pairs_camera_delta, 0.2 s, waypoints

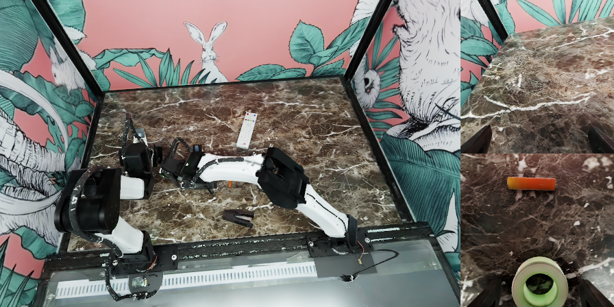R -106 94 926, 1 12 99, 100 -3 -1, 73. L -327 -21 935, -33 -51 80, 94 -9 33, 93. Camera 853, -2 -52 -85

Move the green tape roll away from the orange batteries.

R: position x=-1 y=-1 z=-1 rotation rx=+0.7 ry=+0.3 rz=+0.5 grip=-8 | L: position x=+0 y=+0 z=+0
